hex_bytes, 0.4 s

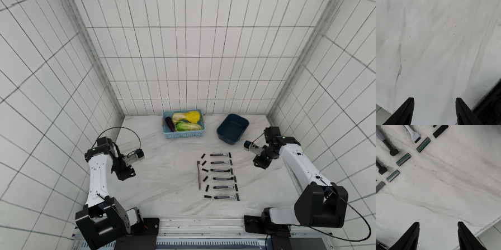R 368 759 396, -5 98 19, 64 -11 76, 50. L -285 730 333, 24 95 20, 58 3 -81, 50. Camera 892, -1 76 65, 100 1 0

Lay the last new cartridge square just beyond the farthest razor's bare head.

6EB7547907F08BE9B8747800800800800800800750
